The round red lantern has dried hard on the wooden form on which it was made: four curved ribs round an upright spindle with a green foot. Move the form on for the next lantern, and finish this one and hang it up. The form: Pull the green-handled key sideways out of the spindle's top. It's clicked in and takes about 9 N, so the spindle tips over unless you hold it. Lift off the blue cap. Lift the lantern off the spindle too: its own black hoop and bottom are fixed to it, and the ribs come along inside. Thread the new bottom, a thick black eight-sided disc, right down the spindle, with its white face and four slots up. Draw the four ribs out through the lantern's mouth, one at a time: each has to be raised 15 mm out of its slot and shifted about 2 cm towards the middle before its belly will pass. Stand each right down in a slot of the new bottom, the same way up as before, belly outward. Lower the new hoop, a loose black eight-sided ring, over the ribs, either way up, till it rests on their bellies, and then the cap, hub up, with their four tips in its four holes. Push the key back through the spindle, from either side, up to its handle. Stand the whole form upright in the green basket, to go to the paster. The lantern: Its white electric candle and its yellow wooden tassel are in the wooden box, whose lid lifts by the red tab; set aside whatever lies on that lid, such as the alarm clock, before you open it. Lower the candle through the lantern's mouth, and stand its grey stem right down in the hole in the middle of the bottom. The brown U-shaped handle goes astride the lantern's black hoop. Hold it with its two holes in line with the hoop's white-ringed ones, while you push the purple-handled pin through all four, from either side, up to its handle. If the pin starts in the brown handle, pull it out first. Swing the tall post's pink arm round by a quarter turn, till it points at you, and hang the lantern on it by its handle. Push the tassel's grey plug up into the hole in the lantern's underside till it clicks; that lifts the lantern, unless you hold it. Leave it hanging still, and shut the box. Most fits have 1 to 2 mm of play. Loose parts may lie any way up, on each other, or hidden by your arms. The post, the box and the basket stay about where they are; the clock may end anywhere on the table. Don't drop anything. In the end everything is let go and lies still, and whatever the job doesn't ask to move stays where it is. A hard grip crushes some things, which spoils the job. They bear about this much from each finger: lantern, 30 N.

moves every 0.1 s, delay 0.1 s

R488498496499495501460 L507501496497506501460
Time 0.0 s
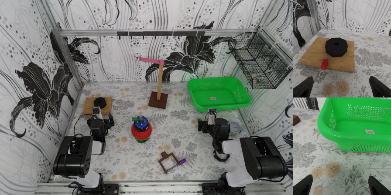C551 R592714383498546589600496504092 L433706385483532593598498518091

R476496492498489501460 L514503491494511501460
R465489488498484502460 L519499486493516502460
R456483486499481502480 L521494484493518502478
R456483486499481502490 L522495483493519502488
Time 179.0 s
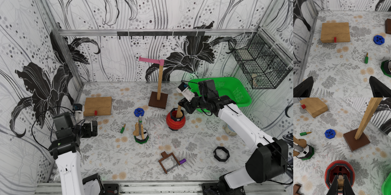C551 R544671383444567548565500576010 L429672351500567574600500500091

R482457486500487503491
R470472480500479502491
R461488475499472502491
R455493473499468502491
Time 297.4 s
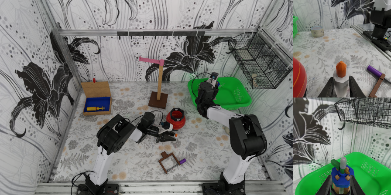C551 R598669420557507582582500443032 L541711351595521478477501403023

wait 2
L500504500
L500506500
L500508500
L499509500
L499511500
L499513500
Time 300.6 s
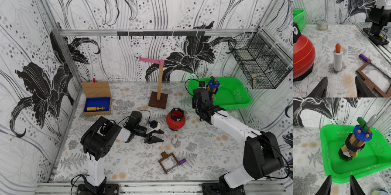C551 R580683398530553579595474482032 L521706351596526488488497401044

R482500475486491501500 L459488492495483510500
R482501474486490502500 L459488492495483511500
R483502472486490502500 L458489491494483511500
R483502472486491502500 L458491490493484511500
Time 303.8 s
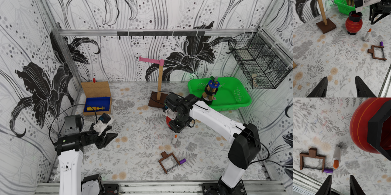C551 R541695354499600506578497562032 L463672341565556552562500422044

R501501488494498499500
R502500489495498499500
R503500489495498498500
R503500490495498498500
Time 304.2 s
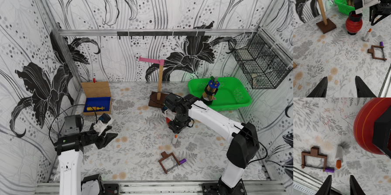C551 R540695353499600504577498563032 L463672341565556552562500422044

R503500490495498498500
R502500492496499499500
R501500494
R501500497
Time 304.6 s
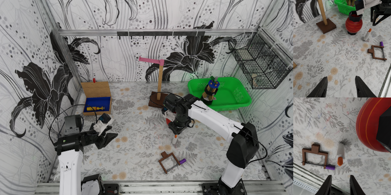C551 R541695351500600501577500564032 L463672341565556552562500422044

hold
hold
hold
hold
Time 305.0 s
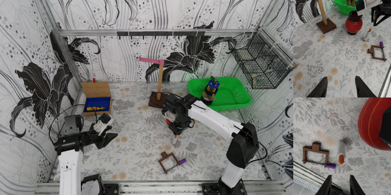C551 R541695351500600500576500565032 L463672341565556552562500422044

R498508502
R497516503502500501500
R497523503
R498526502
R498521502
R497516503
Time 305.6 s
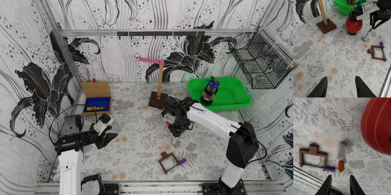C551 R541701351500600499576500565032 L463672341565556552562500422044

R498511503
R498510502501500500500
R499511501
R501514499
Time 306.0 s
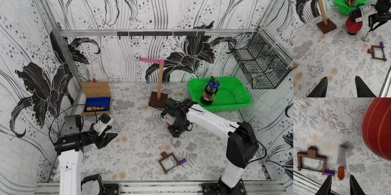C551 R540703351499600501576500565032 L463672341565556552562500422044

R502515498
R502514498
R501510499
R500507500
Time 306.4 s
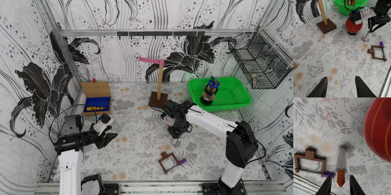C551 R541706351500600500576500565032 L463672341565556552562500422044

R500505500
R501505499
R501505499
R501505499
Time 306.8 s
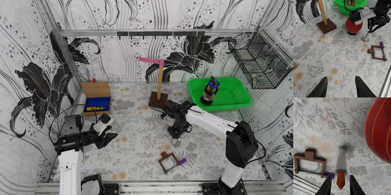C551 R540707351500600500576500565032 L463672341565556552562500422044

R501503499
hold
hold
hold
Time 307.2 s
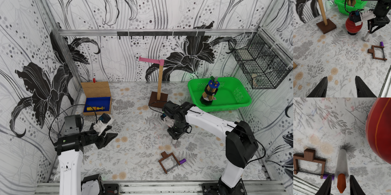C551 R540708350500600500576500565032 L463672341565556552562500422044

hold
hold
R501499500499500500492
R500499500499500500492
R500499500499500500484
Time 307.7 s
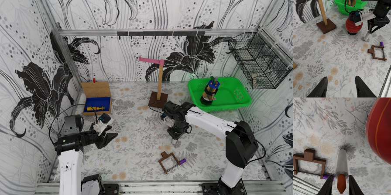C551 R540708351500600500576500565026 L463672341565556552562500422044

R501499500500500500485
R501499500500500500488
R501499500500501500491
R501499500500501500495
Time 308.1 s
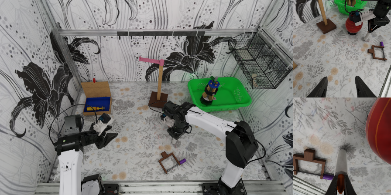C551 R540708351500600500576500565013 L463672341565556552562500422044

R501499500500500500495
R502491499499500499495 L503493513503500498540
R504482497 L506486527506500495540
R503480497 L506484529507500495528
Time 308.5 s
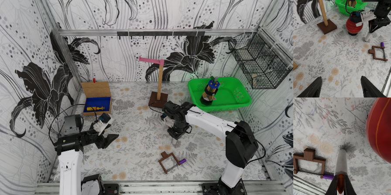C551 R541707350500600499576500565013 L463671342565555553563501422073

R500472501502500501490 L509482535508501493508
R499466502504500503490 L511480538508501491500
R497459505506501505490 L514476542509503489500
R498465504505500505490 L512478534508503491500
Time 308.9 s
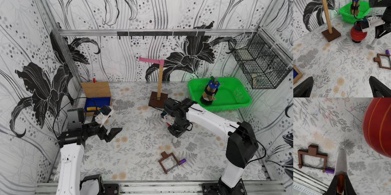C551 R540699351499600501576500565013 L465668354568547556563502422091

R499461503507500506490 L513477535509503491500
R499458502508500507490 L515476536510503490500
R498451503510500508490 L517474541510504489500
R498460503508500507490 L512479531508503492500
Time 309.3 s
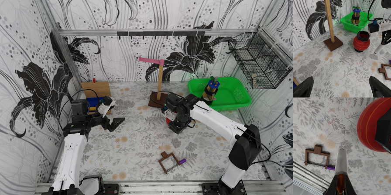C551 R539691352495600505576500565013 L467665364572540557562501421091

R501459503508501507490 L512478532508503492500
R504459503508502507490 L514476534509504491500
R505453506510503508490 L516477540509504490500
R508453516510505508490 L516478543508504489500
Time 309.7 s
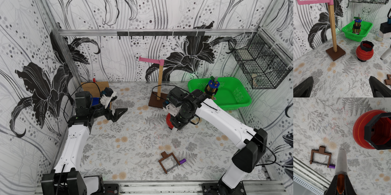C551 R539680353490599512576500565013 L470660375576531558560500420091

R510457524510507507490 L516477543509504489500
R512464530508509506490 L516473543510504489500
R512482535504510503490 L516474542510504490500
R511497539500510500490 L517475542510504490500
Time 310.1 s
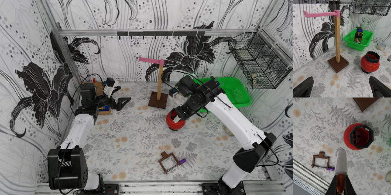C551 R542666360483596523581500558013 L474657389580520557559499419091

R511508541498510499490 L517475542510504490500
R507507529499507499490 L513481528507503492500
R506504522500505500490 L512482528507502492500
R505500518501504501490 L513481530507502492500
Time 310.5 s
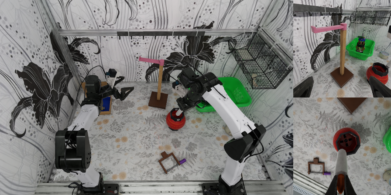C551 R546668370487597521586500550013 L477652402582510556556499417091

R505500521502504501490 L515480539508503491500
R504502518501504501490 L512488529505502493500
R502502512 L511489528505502492500
R499500508 L511487526505502492500
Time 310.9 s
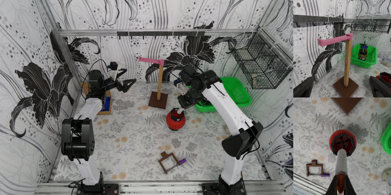C551 R548669374489597521588500547013 L480648413584500555555499416091

R498498507 L512486529506502493500
R498497507 L512490526504501493500
R498497507503501501490 L510493521503501494500
R499498506 L509495517502501495500
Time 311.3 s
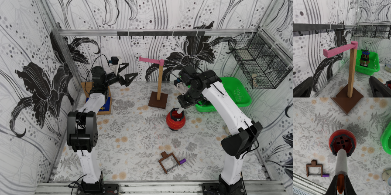C551 R548669374488597521588500547013 L483644420585493552553501415091

R499500505 L507497515502500496500
R499500505 L506499514501499497500
R499500504 L506501513501499497500
R500501503 L506501513501499497500
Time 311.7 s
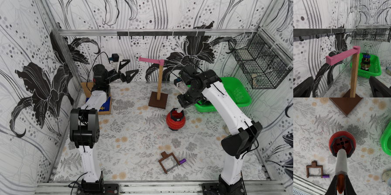C551 R548668375488597522588500547013 L484642424585489551551502414091

R500500501 L506503514500499497500
L505503514500499497500
L505504511499499497500
L504505508499498498500
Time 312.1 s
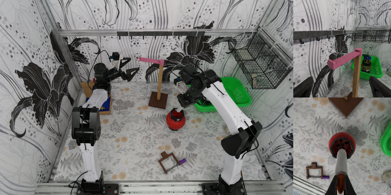C551 R547668376487596523589500546013 L485641426586487550551502414091

L504505507
L503505506
L503505506
L503505507
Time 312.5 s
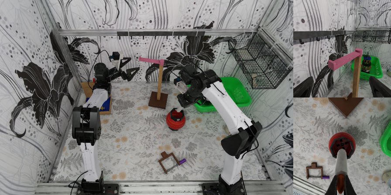C551 R547668376487596523589500546013 L485641427586487550551502414091

L503505506
L501505505
L500502503
hold
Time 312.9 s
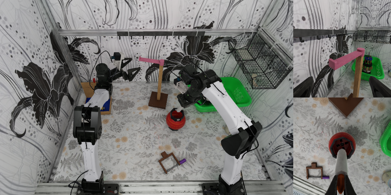C551 R547668376487596523589500546013 L486643428585487551552501415091

hold
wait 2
R499510502497500499490
R498518504494500498490
R496528507492500497490
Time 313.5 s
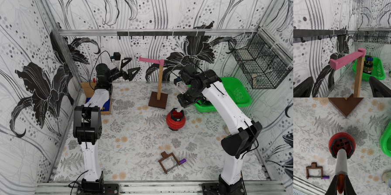C551 R547669376488597523589500546013 L486643428584486552552501415091

R495535509490500496490
R495536508491499496490
R496534507491499497490
R496533505492499497490
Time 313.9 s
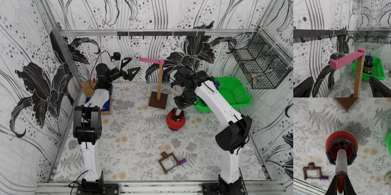C551 R546679379493599513589500546013 L486643428584486552552501415091

R496532505492499497490
R497523502494499498490
R497522501494499498490
R497520500495499498490
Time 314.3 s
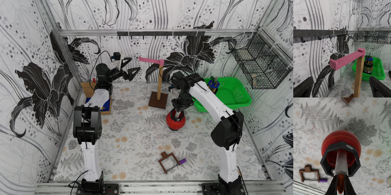C551 R546688380496600507589500546013 L486643428584486552552501415091

R497518500495499498490
R497519500494499498490
R497517500495499498490
R497514500496499499490
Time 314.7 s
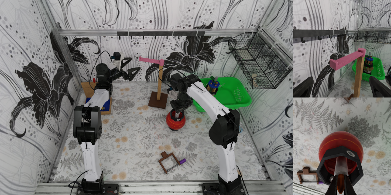C551 R545693381498600503589500546013 L486643428584486552552501415091

R497511500497499499490
R498510499
R498511498
R499513497
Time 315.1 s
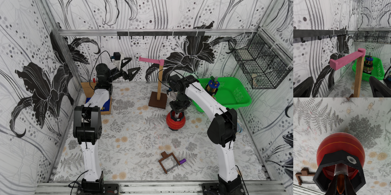C551 R545696382499600502589500546013 L486643428584486552552501415091

R499510497
R498506497
R498502498
R499501497
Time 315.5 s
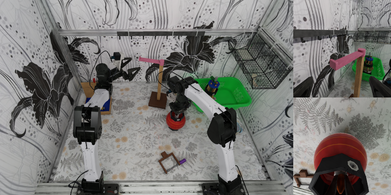C551 R545699382499600501589500546013 L486643428584486552552501415091

R499501496
R499501496
R499501496
R500500497
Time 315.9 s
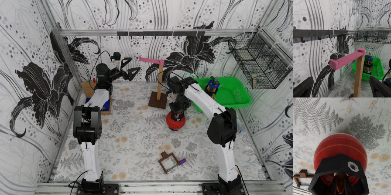C551 R545699382499600501589500546013 L486643428584486552552501415091

R500500498
hold
hold
hold
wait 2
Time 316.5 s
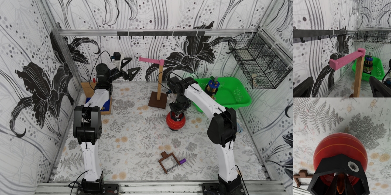C551 R545699381500600500589500546013 L486643428585486552552501415091

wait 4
R498501499
R497503497499499500490
R497503497
R497503497
R498503497
R498503497
R498502498
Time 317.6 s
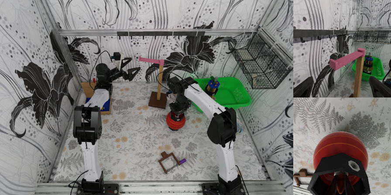C551 R545699381500600499589500546013 L486643428585486552552501415091

R498501499
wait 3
R500502501
R499504502
R500506503
R499507504501500501490
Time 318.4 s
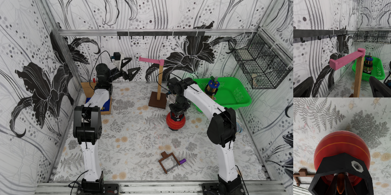C551 R545700380500600499588500547013 L486643428585486552552501415091

R499508504
R499508504
R500510503
R501512502
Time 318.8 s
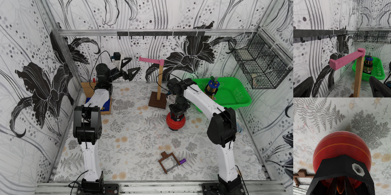C551 R545701380500600499588500547013 L486643428585486552552501415091

R500512502
R500512503
R500512503
R500512503
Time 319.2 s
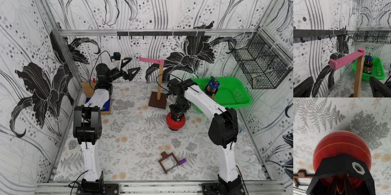C551 R545701380500600500588500547013 L486643428585486552552501415091

R500512503
R500512503
R500512503
R500512503
R500512503
R500512503
R500512503
R500512503
R500512503
R500507503
R500503503501501501490
R501498502
R501494501
R502489500500501501490
R503485501498501500490
R502486503
R501492505
R502504501
R502509500
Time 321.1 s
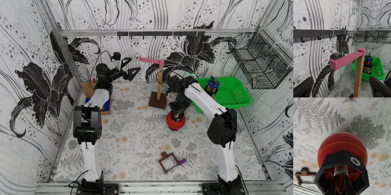C551 R544697381499600500588501547013 L486643428585486552552501415091

R502507500
R502505501
R502504502
R501502503
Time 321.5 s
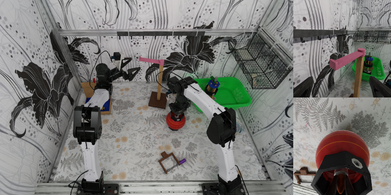C551 R545698380500600499588501547013 L486643428585486552552501415091

R501502503
R501502503
R501502503
R501502502
R501501502
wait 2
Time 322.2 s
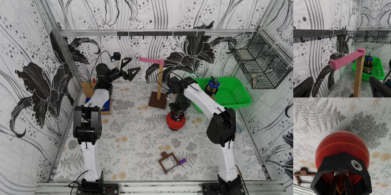C551 R545699381500600498588501547013 L486643428585486552552501415091

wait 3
R499502501
R499503502501500500490
R499505502
R500506501
R500507500
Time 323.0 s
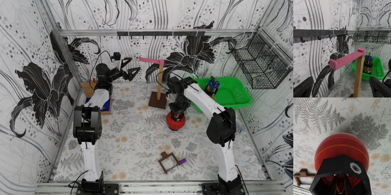C551 R545700381499600499588501547013 L486643428585486552552501415091

R500506500
R500506500
R500507500
R501508499
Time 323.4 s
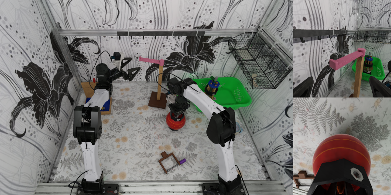C551 R545702381499600499588501547013 L486643428585486552552501415091

R501507499
R501504499
hold
hold
